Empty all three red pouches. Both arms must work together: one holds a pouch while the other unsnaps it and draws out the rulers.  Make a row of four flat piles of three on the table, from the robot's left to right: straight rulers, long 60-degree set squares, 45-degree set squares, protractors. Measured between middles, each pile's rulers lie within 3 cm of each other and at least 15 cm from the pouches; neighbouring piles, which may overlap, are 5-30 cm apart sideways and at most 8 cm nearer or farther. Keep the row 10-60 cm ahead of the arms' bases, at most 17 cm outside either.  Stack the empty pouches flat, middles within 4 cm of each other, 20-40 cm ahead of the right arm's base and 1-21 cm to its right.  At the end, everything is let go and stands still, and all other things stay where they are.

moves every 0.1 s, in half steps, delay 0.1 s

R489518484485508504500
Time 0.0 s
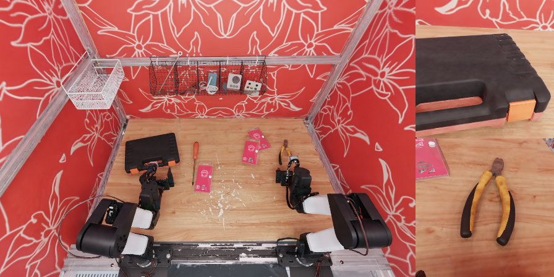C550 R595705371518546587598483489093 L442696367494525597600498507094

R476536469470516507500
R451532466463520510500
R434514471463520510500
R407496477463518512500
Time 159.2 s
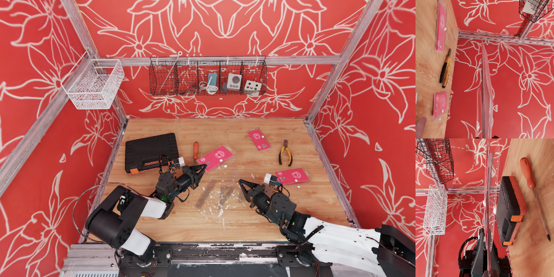C550 R530674341439511579507599492001 L495679361576502565496400508009

hold
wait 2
R497532488490488490500
R494568475480476477500
R518608476466470465500
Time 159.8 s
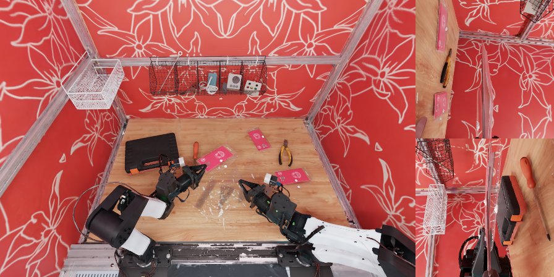C550 R529676340437514576509599490001 L495679361576502565496400508009

R540636480458468456500
R568620509462482461500
R578594526467492470500
R557576520476494479500
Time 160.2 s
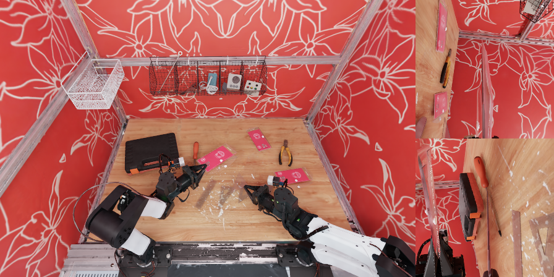C550 R539690343439535571525594475001 L495679361576502565496400508009

R531572506481492486500
R505570486483486490500
R502568481485490494500
R500536490494494498500
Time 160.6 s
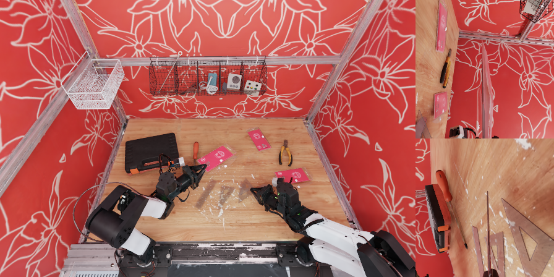C550 R546705343443552564535586462001 L495679361576502565496400508009

R497510498
R494490505506496505500
R496492505
R498496503
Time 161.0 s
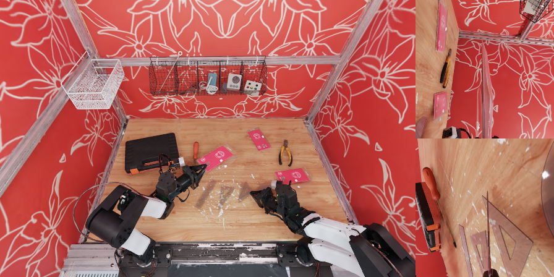C550 R546706343442551563535586462001 L495679361576502565496400508009

hold
hold
hold
hold
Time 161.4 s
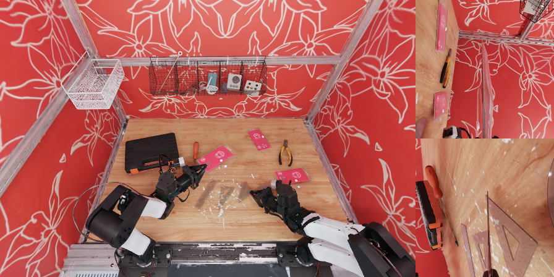C550 R546706343441551563534586463001 L495679361576502565496400508009

hold
hold
hold
R500500500498502499522
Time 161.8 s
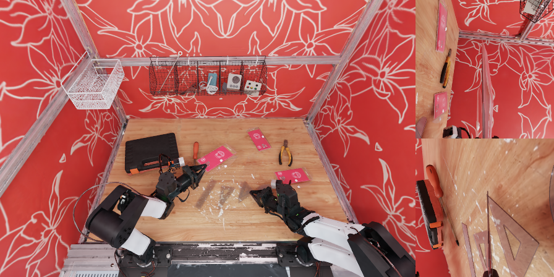C550 R546706343441550563534586463001 L495679361576502565496400508009

R500500500498502499522
R500500500498502499514
hold
hold
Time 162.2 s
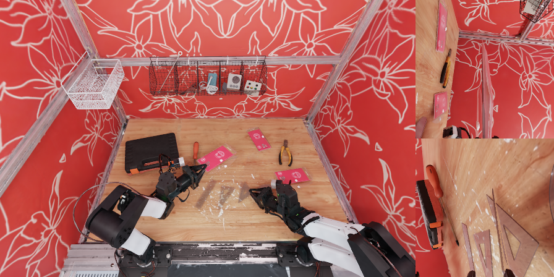C550 R546706343441550563534586463022 L495679361576502565496400508009

hold
R502510494494498498500
R502520484489496494500
R516508485494504498500
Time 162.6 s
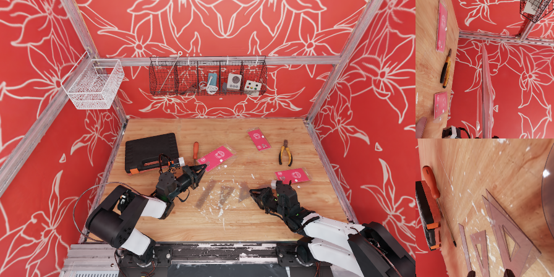C550 R546708342442553562536585461022 L495679361576502565496400508009

R531492488499512502500
R514454505513516510500 L499502502503498502500
R492436517516516512500 L496506502504498505500
R452438524508510509500 L496502502512496514500
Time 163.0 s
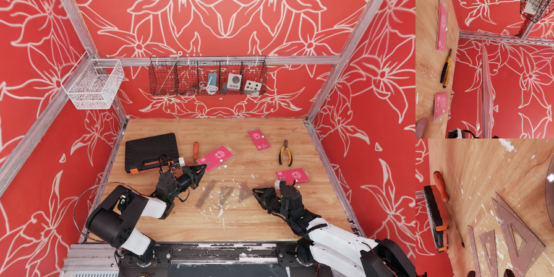C550 R548702342443548567531588464022 L495679361576503565497400508009

R419430534505504506500 L496498502522494521500
R411390545512504511500 L499484502531494526500
R422368547515508514500 L500468500538494526500
R443344540521510518500 L502460497537496520500
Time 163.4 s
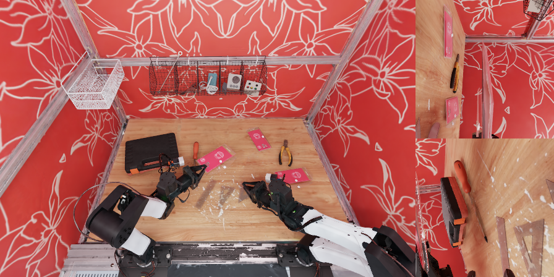C550 R533687347440541569528591470022 L495680361575505566508400498009

R452336534520508520500 L501460496532498514500
R470376523515506516500 L500474497520498510500
R479410514510504510500 L498482499514498505500
R491458506504502505500 L498484499509498502500
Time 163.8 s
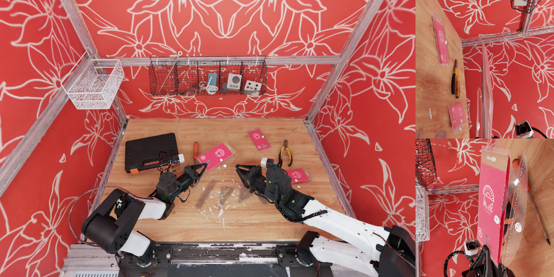C550 R527666352438527574518596479022 L495677361574502567513402488009

R494480501 L498486499507498500500
R497490500 L498486499507500500500
R497490500 L500486497
R496488502 L500486497
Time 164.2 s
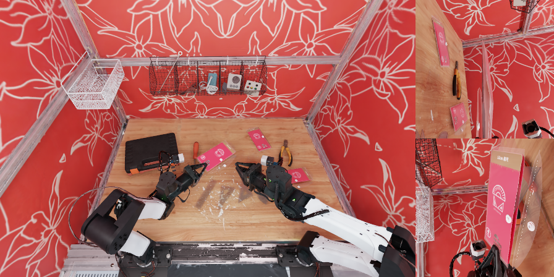C550 R526664352438527574518596480022 L495676361574502567515402486009

R496488502 L500488497
R496488502 L501492498
R496488502
R497492500
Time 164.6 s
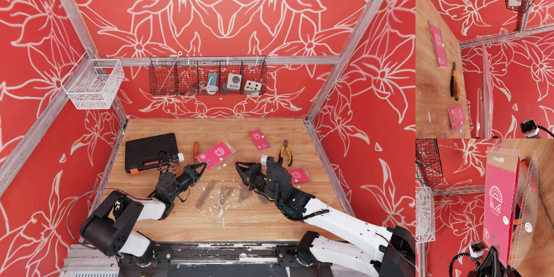C550 R526663352438526574517597480022 L495675361574500567515402484009

R497496500
hold
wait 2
R492472514516496515500 L500498500500500500507
R483444530531492528500
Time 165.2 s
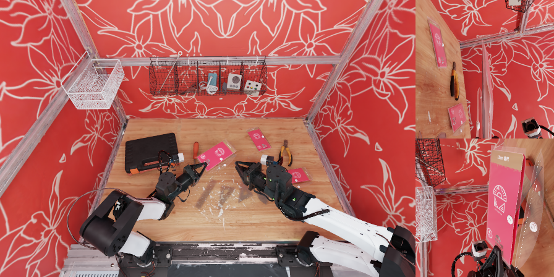C550 R526661352438525574516597481022 L495675361574500567515402484009

R491484558531496526500
R502540577522502517500
R511576568511504506500 L500504500
R509570552506502502500 L500504500
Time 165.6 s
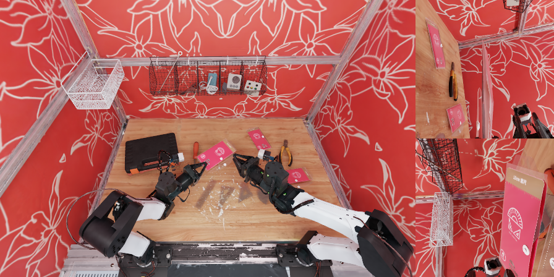C550 R525668364439516578508599486022 L495674361574500567514402484009

R505514524514498508500 L500504500
R502480507520496510500 L500504500
R501486498517496508500 L499504502
R501510498510496503500
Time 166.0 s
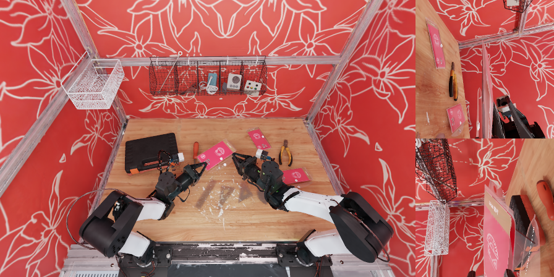C550 R525668368439508579503600492022 L495674361574500567514402484009

R501544498502496497500
R502566497496496492500
R501552498498498493500
R502528501
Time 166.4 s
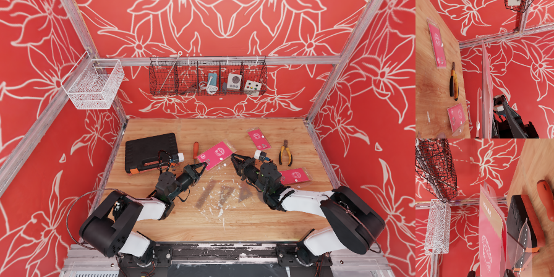C550 R524675369439511578505599490022 L495675361574500567514402484009

R499510504 L501502498502500504500
R496504505 L501504498505500506500
R496504505 L501502498512500511500
L500498500518500516500
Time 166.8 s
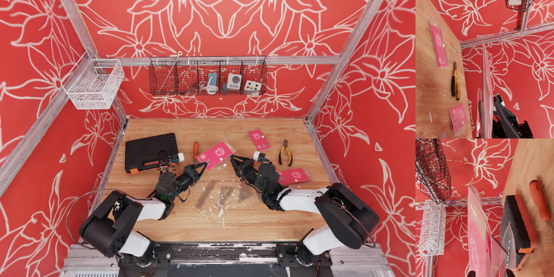C550 R524676370439512578505599489022 L495675361574501567517403482009

L501494498521500518500
L502490497524500521500
L504484495522502517500
L505482494522502514500
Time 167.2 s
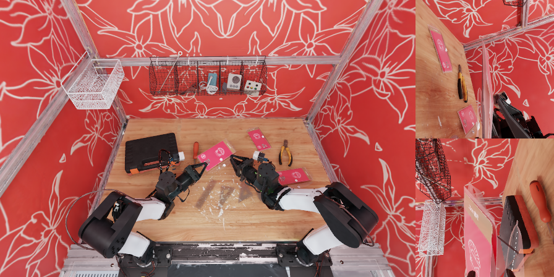C550 R523676370439511578505599490022 L496674360574501567525407473009

L504488495516502509500
L502494497509500504500
L502496497
R503502500 L502496497
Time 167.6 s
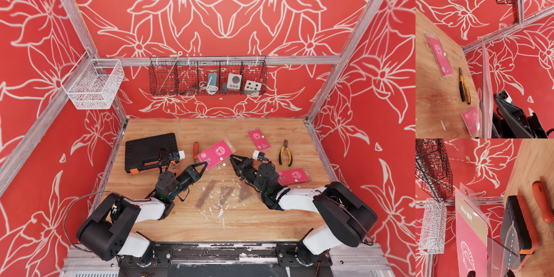C550 R523675370438510578506600492022 L496673360575500567529410468009

R503504500 L501496498
R503504500 L500496497
R501504498 L498496499
R501504498 L498496499
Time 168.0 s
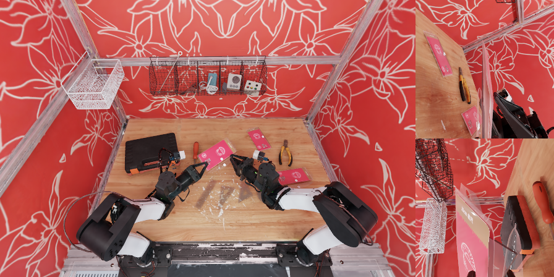C550 R523675370438510578506600492022 L496673360575500566529410467009

R501504498
R501504498
R501504498
R501504498
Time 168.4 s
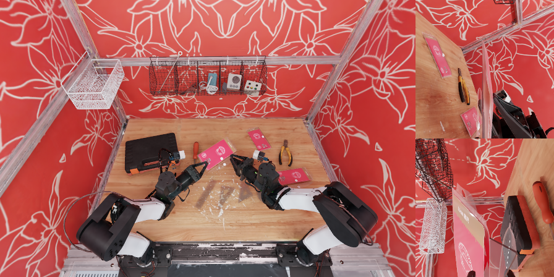C550 R523675370438510578506600492022 L496672360575499567528410466009

R501504498
R501504498
R501504498
R501504498 L497504500484502485500
R501504498 L496506502467502470500
R501504498 L496510502459502462500
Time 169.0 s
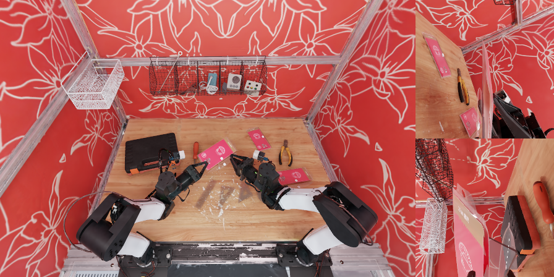C550 R523675370438509578505600493022 L496672360574499567525408471009

R501508498 L499514502456502459500
R501508498 L499518502456504459500
R501508498 L498518503456502459500
R500506500 L498524503459502464500
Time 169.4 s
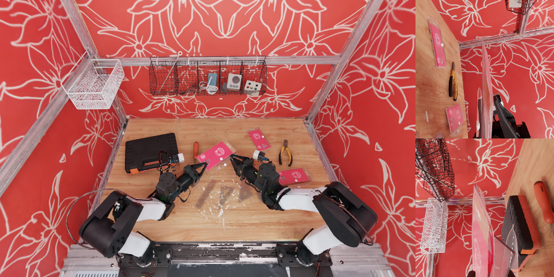C550 R524675370438509578505600493022 L495676361573501568509401491009

R500506500 L499530502463502470500
R500504500 L499522502473502480500
L497516500482502487500
L498510499490502493500
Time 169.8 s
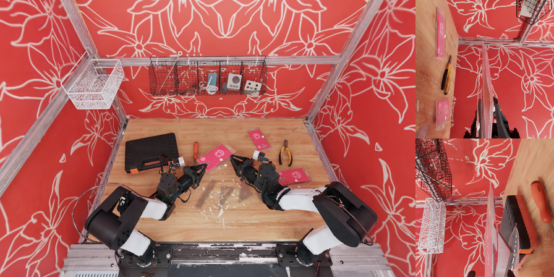C550 R524676370438510578506599492022 L495678361573502568498400504009

L498508499492502494500
L498508499494502495500
L500508500495502496500
L500506500
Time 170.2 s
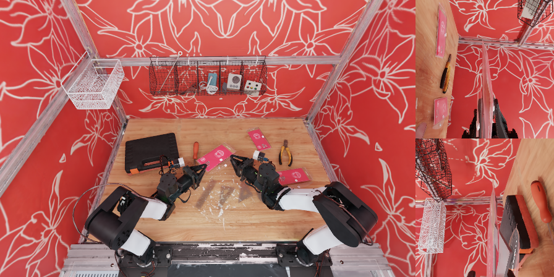C550 R524676370438510578506599492022 L495679361573502568496400507009

L500504500
hold
hold
hold
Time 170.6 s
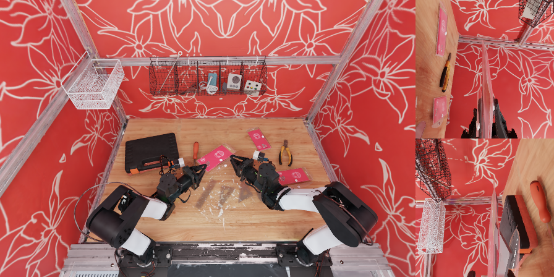C550 R524676370438511578506599491022 L495679361574502568496400507009

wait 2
R499498502502500501495
R499498502503500502495
R499504502502500501490
R499512502500500500491 L499504502
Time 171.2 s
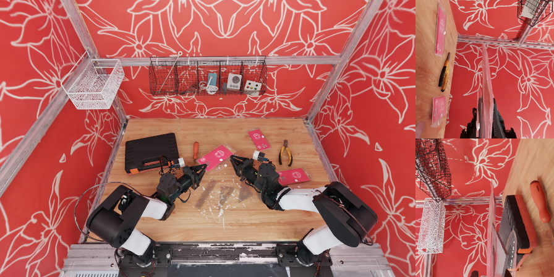C550 R524676370438511578506599491016 L495679361574501567495400507009

R499512502500498500493 L499506502
R500508500500498500495 L499506502
R506506492500498500495 L500506500
R513504482 L499506502
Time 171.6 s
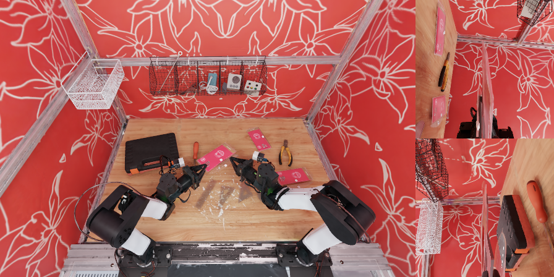C550 R523678370438512578507599491002 L495679361574501567495400507009

R522510471497498498500
R529510462495498496500
R541510446494498495500 L498494503
R553514432492498494505 L498494503
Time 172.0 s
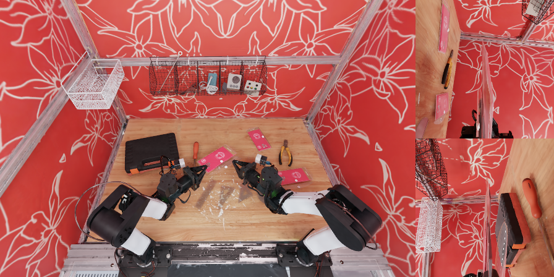C550 R527678365438513577507599489001 L496680360575503566496400508009

R560502423496498495500 L498494503
R563490422500500497500 L498494503
R549482442504500501500 L499494502
R536480459506500502500
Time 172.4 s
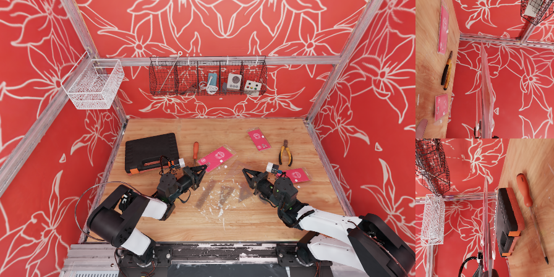C550 R538675352438510578505599491001 L495680361574502567496400508009

R517498480
R507510490
R502510497
R501508498
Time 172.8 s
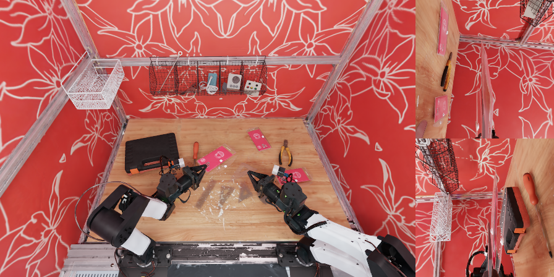C550 R540674350438510578505600491001 L495680361574502567496400508009

R501504498
hold
hold
hold
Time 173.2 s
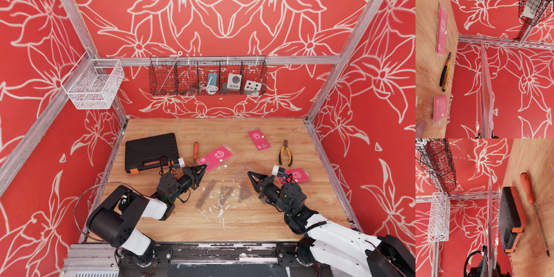C550 R540675350438510578505599491001 L495679361574502567496400507009

hold
hold
hold
R500526500492502491500
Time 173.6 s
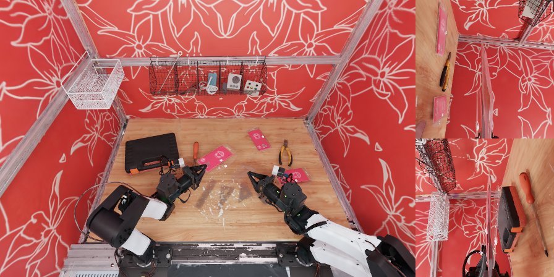C550 R540675350438511578506599491001 L495679361574502567496400507009

R500552500482506484500
R480596493466502472500
R465630486452500461500
R431618486454492461500
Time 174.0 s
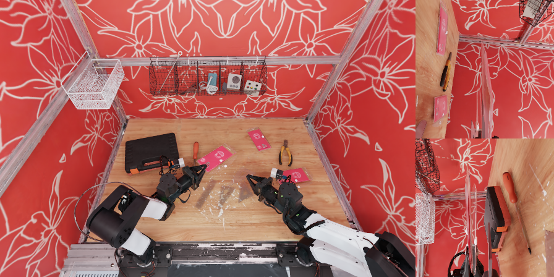C550 R538684349439523575514597481001 L495679361574502567496400508009

R409586491464490468500
R424554501479494482500
R451544506489500492500
R486546505492506494500
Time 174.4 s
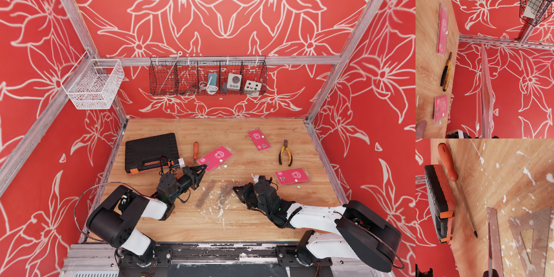C550 R525703345440552561536586463001 L495679361574502567496400508009

R496542505495506496500
R498518506
R498506506500506503500
R497496508502506504500
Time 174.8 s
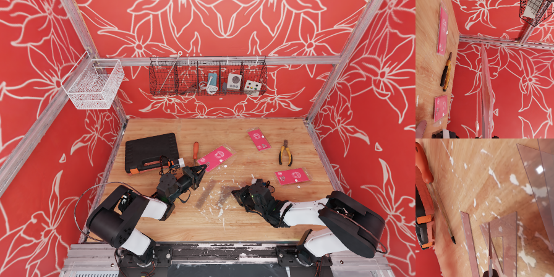C550 R526709345442556560539583460001 L495679361574502567496400508009

R497494508502506504500
R497496508502506504500
R496496505
R496498505
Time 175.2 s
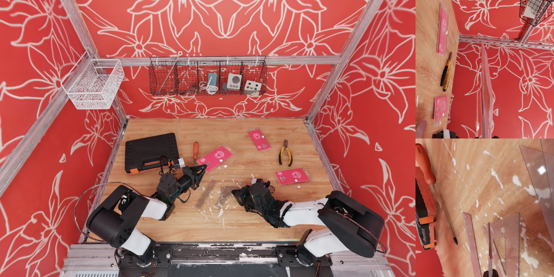C550 R525708345442555561538584460001 L495679361574502567496400508009

hold
hold
hold
hold
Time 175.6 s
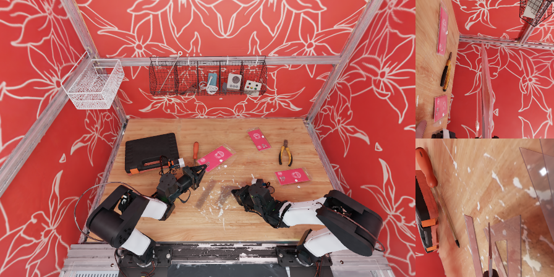C550 R525708346443554562536584460001 L495679361574502567496400508009

hold
hold
R498498499500498500522
R498498499500498500522
R498500499500498500514
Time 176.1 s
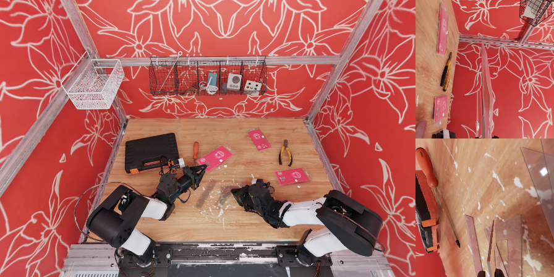C550 R525708346443554562536584460021 L495679361574502567496400508009

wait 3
R501502498500500497500
R504506498498500496500
R514508485496500495500
R525508474496498492500
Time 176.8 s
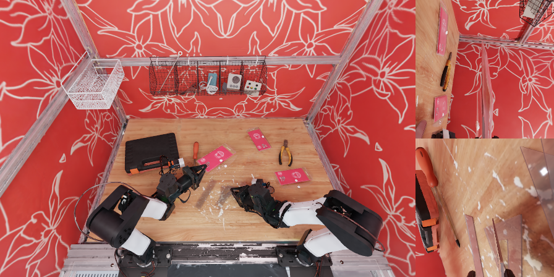C550 R525708346443554562537584460022 L495679361574502567496400508009

R529484474501498498500 L499502502502500504500
R530462480506500502500 L498506503502498507500
R518430506512502507500 L498504503512498514500
R511410528514506508500 L498502503519496522500
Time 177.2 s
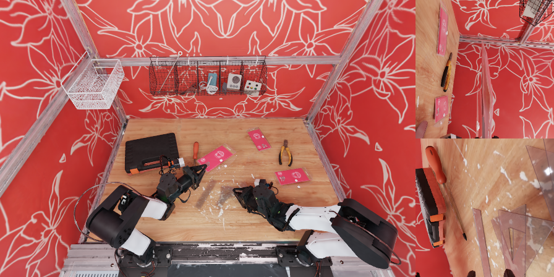C550 R527702343441550563534586463022 L495679361574502567498400506009

R502382537516508509500 L500488500528496526500
R494352538519506514500 L501476498535496526500
R494344528521504516500 L502472497532498521500
R500354523519506514500 L504480498524498518500
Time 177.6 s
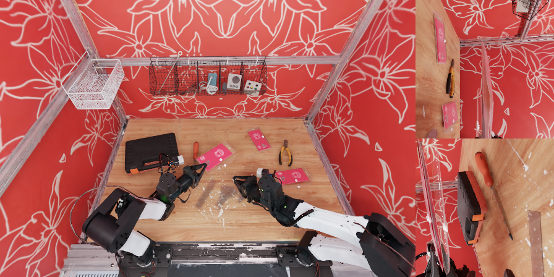C550 R525677349438533571522594475022 L495675361573500568509401490009

R504398515511504508500 L503492500513498512500
R504430511508504503500 L502502501507498508500
R510468507 L500508503504498505500
R510486503 L499508502
